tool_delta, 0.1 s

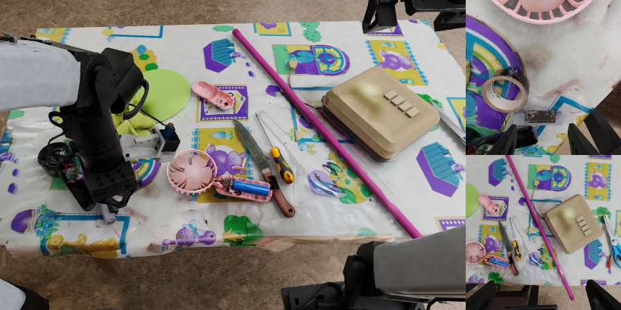R 231 248 386, -4 89 46, 99 0 10, 95. L -167 518 286, -1 100 -5, 46 -4 -89, 53. Camera 570, 5 82 58, 100 -6 0

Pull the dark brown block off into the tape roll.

L498500504500500500499
